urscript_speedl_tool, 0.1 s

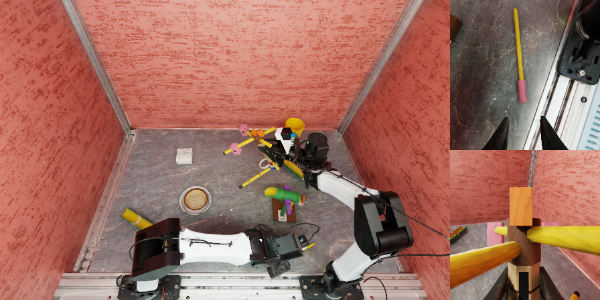R 146 620 531, -91 6 41, 41 -11 91, 28. L 188 801 187, 44 89 12, 34 -4 -94, 34. Camera 883, 1 77 63, 100 -1 0

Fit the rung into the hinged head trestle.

speedl(in_tool([0.000, 0.000, 0.000, 0.00, 0.00, 0.00]), a=5) # right
rq_move(255) # right
speedl(in_tool([-0.010, 0.022, 0.013, 0.04, 0.02, -0.11]), a=5) # left
rq_move(162) # left
